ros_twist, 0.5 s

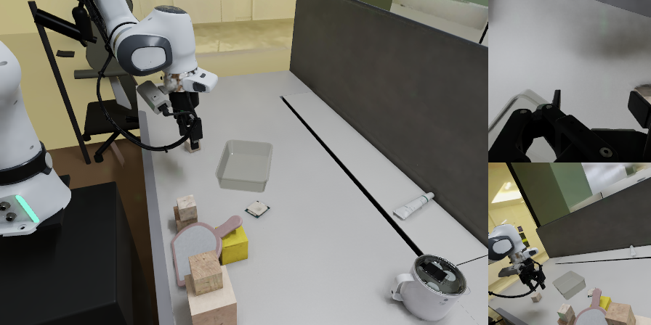R 372 121 118, 0 1 -100, -21 98 1, 78. Camera 283 -641 607, 25 76 -60, 95 -31 1

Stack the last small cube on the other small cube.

twist: {linear: {x: 0.023, y: 0.109, z: -0.031}, angular: {x: 0.00, y: 0.00, z: 0.10}}
gripper: {position: 0.078}
